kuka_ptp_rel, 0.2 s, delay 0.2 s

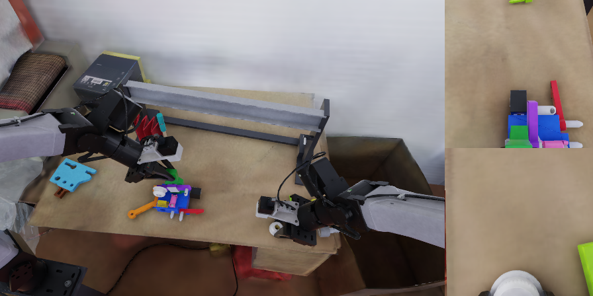R joints 40 94 46 -21 -22 -47, 203 -137 14, -1 50 -87, 100 2 -1, 35. L joints -31 87 54 -26 36 47, 253 138 108, 4 -71 -70, -100 -4 -2, 14. Camera -49 -39 673, 57 10 -81, 17 -99 0

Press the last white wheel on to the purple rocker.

R: PTP_REL {A1 -0.48, A2 -0.80, A3 0.17, A4 -1.73, A5 -0.36, A6 -0.83}
R: GRIP(54.0)
L: GRIP(0.0)
